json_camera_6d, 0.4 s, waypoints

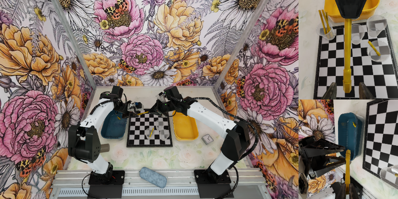R 9 72 771, -79 27 55, 60 50 62, 6. L -77 90 812, 69 37 62, -3 87 -49, 32. Camera 879, 1 -64 -77
{"right": {"position": [0.009, 0.072, 0.771], "rotation": [0.106, -0.822, 0.559, 0.601, 0.501, 0.623], "gripper": 0.006}, "left": {"position": [-0.077, 0.090, 0.812], "rotation": [0.719, -0.324, -0.615, -0.025, 0.872, -0.490], "gripper": 0.032}}

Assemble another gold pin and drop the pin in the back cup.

{"right": {"position": [0.037, 0.062, 0.787], "rotation": [0.095, -0.827, 0.554, 0.677, 0.462, 0.573], "gripper": 0.000}, "left": {"position": [-0.123, 0.092, 0.818], "rotation": [0.720, -0.444, -0.534, 0.074, 0.814, -0.577], "gripper": 0.032}}
